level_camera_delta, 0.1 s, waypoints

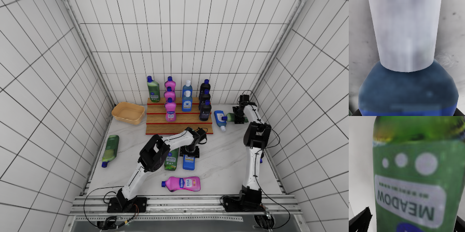R 481 858 706, 10 92 37, -2 38 -93, 92. L 92 875 389, -2 100 -3, 99 1 -11, 72. Camera 889, 0 76 64, 100 1 0

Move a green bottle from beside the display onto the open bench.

R501506499499500501500 L499492499500499499485
